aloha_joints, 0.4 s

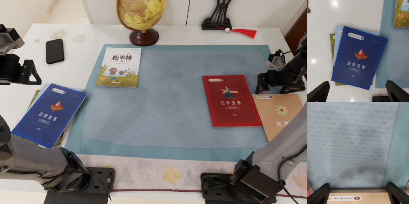R joints -31 118 84 -53 -1 -33, 339 -423 11, 5 0 -100, 3 -100 0, 92. L joints 41 84 80 -75 11 40, 233 398 177, 25 -1 -97, 0 -100 1, 91. Camera -45 -5 545, 51 5 -86, 5 -100 -2
[0.717, 1.463, 1.391, -1.303, 0.187, 0.700, 0.99, -0.540, 2.055, 1.459, -0.921, -0.020, -0.569, 1.00]

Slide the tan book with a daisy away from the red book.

[0.717, 1.463, 1.391, -1.303, 0.187, 0.700, 1.00, -0.583, 1.980, 1.361, -0.946, 0.014, -0.586, 1.00]
